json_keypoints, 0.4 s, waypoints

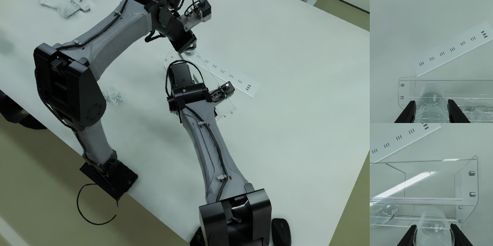R 341 65 117, 48 -13 -87, -42 -90 -9, 44. L 486 235 184, 53 -19 -83, -44 -90 -7, 43. Camera 104 -17 698, 25 18 -95, 58 -81 0
{"right": {"points": [283.3, 80.7, 221.5, 354.1, 93.5, 120.2, 327.0, 35.9, 114.2]}, "left": {"points": [422.4, 258.6, 283.1, 472.1, 206.9, 181.8, 499.6, 263.5, 186.0]}}

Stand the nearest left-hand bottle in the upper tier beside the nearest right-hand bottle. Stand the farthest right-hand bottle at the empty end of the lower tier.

{"right": {"points": [290.9, 86.4, 219.8, 357.6, 92.1, 117.1, 336.5, 47.1, 113.0]}, "left": {"points": [423.6, 258.7, 271.7, 476.6, 212.9, 171.1, 498.4, 257.9, 174.6]}}
